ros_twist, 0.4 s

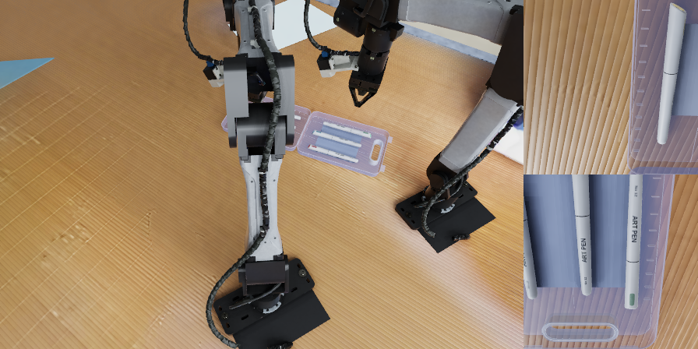R 262 -169 144, 1 0 -100, 64 -76 1, 38. L 352 66 143, -1 0 -100, 64 -77 -1, 38. Camera -178 332 720, 50 -27 -82, -47 -88 0

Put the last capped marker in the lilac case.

finished: true
